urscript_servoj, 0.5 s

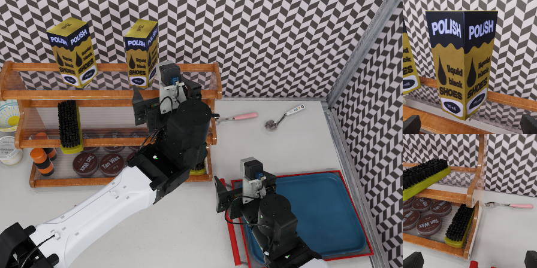R joints 25 71 27 29 9 2, 362 -167 185, 93 25 -27, 27 -96 0, 92. L joints -47 121 111 5 -66 -4, 491 10 353, 94 33 -5, 33 -94 0, 92. Camera 9 -3 895, 55 -11 -83, -6 -99 9
servoj([0.4404, 1.2474, 0.4757, 0.5022, 0.1636, 0.0401]) # right
rq_move(4) # right
servoj([-0.8198, 2.1116, 1.9309, 0.0929, -1.1589, -0.0762]) # left
rq_move(2) # left

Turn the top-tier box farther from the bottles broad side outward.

rq_move(3) # right
servoj([-0.7725, 2.1680, 2.0384, 0.1521, -1.1284, 0.0351]) # left
rq_move(0) # left
